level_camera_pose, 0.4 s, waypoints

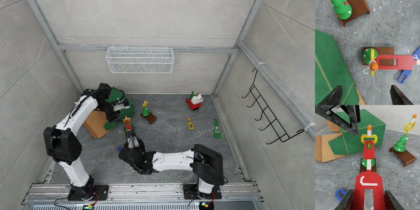R -128 721 353, -32 40 86, 94 0 35, 43. L -218 692 491, 38 91 15, 34 1 -94, 70. Camera 876, 2 76 65, 100 -2 0
R468680338468540586594500535043 L445673373538591515534501406070

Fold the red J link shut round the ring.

R468680338467539586594500535000
